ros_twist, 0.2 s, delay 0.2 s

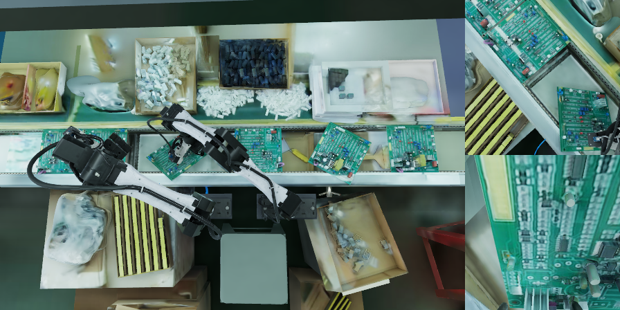R 231 196 85, -36 -16 -92, 59 73 -35, 39. L 145 402 442, 32 39 -86, 76 -65 -2, 92. Camera -11 -2 1234, 19 5 -98, 0 -100 -5

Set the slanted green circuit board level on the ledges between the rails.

right_twist: {linear: {x: -0.002, y: 0.002, z: 0.001}, angular: {x: 0.00, y: 0.00, z: 0.00}}
right_gripper: {position: 0.038}
left_twist: {linear: {x: 0.000, y: 0.000, z: 0.000}, angular: {x: 0.00, y: 0.00, z: 0.00}}
left_gripper: {position: 0.092}
